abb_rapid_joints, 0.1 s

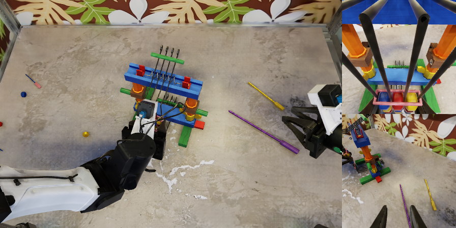R joints -23 55 32 -21 -56 -38, 277 -266 185, 69 60 -41, 65 -76 -1, 31. L joints -54 92 29 37 -35 -16, 304 45 104, 88 -28 -38, -30 -95 1, 43. Camera -6 -5 720, 48 1 -88, 1 -100 -1
T_ROB_R: MoveAbsJ [-23.0,54.5,32.2,-21.0,-55.6,-38.2], vmax, fine, tool0;
T_ROB_R: g_MoveTo 30.6;
T_ROB_L: MoveAbsJ [-54.3,92.2,29.4,36.6,-34.6,-15.7], vmax, fine, tool0;
T_ROB_L: g_MoveTo 42.7;

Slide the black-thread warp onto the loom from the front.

T_ROB_R: g_MoveTo 31.4;
T_ROB_L: MoveAbsJ [-53.1,93.4,30.8,37.1,-33.6,-15.0], vmax, fine, tool0;
T_ROB_L: g_MoveTo 0.0;
